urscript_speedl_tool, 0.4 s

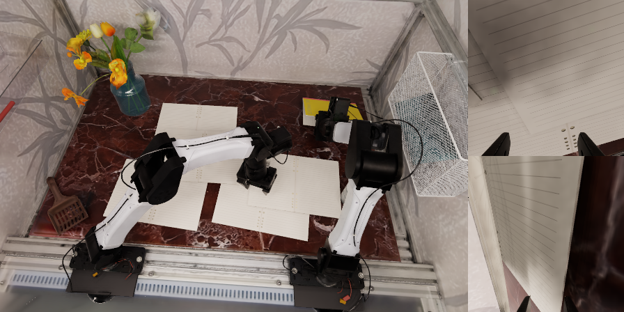R 333 828 661, 4 70 71, -6 71 -70, 28. L 89 806 386, 12 99 -10, 90 -15 -41, 58. Camera 860, 2 85 53, 100 -2 0

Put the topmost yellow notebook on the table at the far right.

speedl(in_tool([0.000, -0.030, -0.048, -0.22, 0.00, 0.00]), a=5) # right
rq_move(179) # right
speedl(in_tool([0.000, 0.000, 0.000, 0.00, 0.00, 0.00]), a=5) # left
rq_move(96) # left
